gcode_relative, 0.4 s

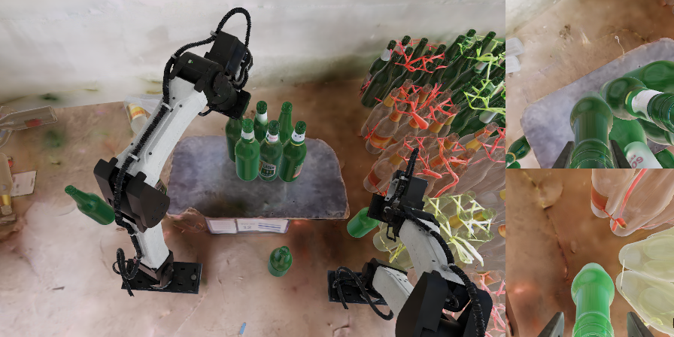R 225 -342 22, 46 -12 -88, -26 -97 0, 52. L 389 99 253, 41 -18 -90, -41 -91 -1, 29. Camera -99 26 871, 45 2 -89, 6 -100 0

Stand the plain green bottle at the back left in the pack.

T1 G91 G1 X-0.5 Y0.0 Z-0.2 A0.0 B0.0 C0.0 S0.0
T2 G91 G1 X1.7 Y-1.3 Z-7.6 A0.5 B1.2 C0.0 S0.0
